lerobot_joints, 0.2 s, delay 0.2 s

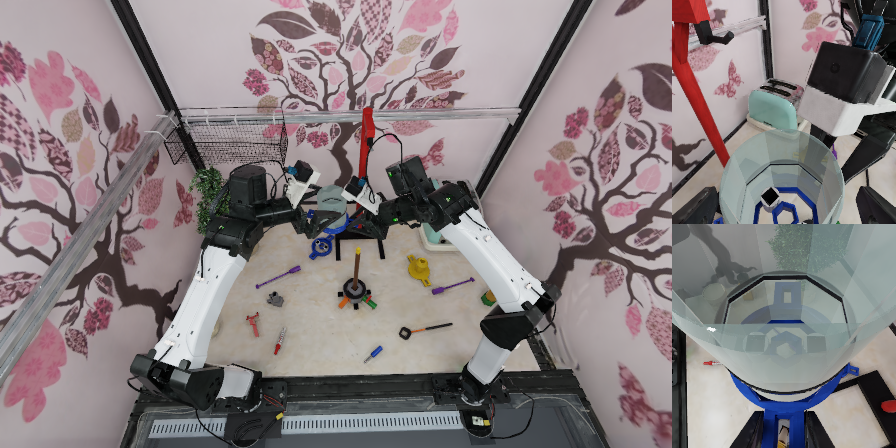R joints 36 102 122 -64 -27 -22, 312 12 376, 26 74 -61, 94 -35 -2, 24. L joints -17 79 95 -35 45 16, 321 79 441, 43 -87 -24, -90 -44 -3, 87. Camera -127 63 894, 65 -1 -76, -3 -100 -1
{"right_j1.pos": 36.2, "right_j2.pos": 101.7, "right_j3.pos": 121.8, "right_j4.pos": -64.4, "right_j5.pos": -27.0, "right_j6.pos": -22.3, "right_grip.pos": 27, "left_j1.pos": -17.3, "left_j2.pos": 79.4, "left_j3.pos": 94.8, "left_j4.pos": -35.1, "left_j5.pos": 45.0, "left_j6.pos": 15.5, "left_grip.pos": 99}

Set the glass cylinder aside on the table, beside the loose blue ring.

{"right_j1.pos": 36.2, "right_j2.pos": 101.7, "right_j3.pos": 121.8, "right_j4.pos": -64.4, "right_j5.pos": -27.0, "right_j6.pos": -22.3, "right_grip.pos": 0, "left_j1.pos": -19.0, "left_j2.pos": 81.3, "left_j3.pos": 94.0, "left_j4.pos": -33.0, "left_j5.pos": 43.4, "left_j6.pos": 13.6, "left_grip.pos": 99}
